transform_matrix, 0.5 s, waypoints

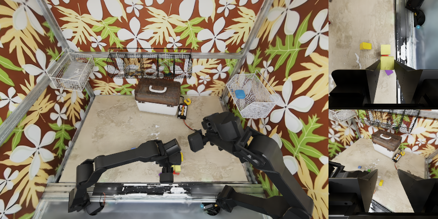R 217 -210 388, 70 34 -63, 43 -90 -1, 47. L 147 -97 126, 0 -38 -92, -100 1 0, 27. Camera -76 -59 881, 63 0 -78, 0 -100 0
right matrix: 0.571 0.432 0.698 0.217 0.269 -0.902 0.338 -0.210 0.775 -0.005 -0.632 0.388; gripper: 0.047
left matrix: -0.009 -1.000 -0.003 0.147 -0.923 0.009 -0.385 -0.097 0.385 0.000 -0.923 0.126; gripper: 0.027

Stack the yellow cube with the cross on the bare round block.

right matrix: 0.572 0.432 0.697 0.217 0.269 -0.902 0.338 -0.210 0.775 -0.006 -0.632 0.387
left matrix: -0.011 -1.000 -0.004 0.147 -0.923 0.012 -0.385 -0.097 0.385 -0.001 -0.923 0.101; gripper: 0.020
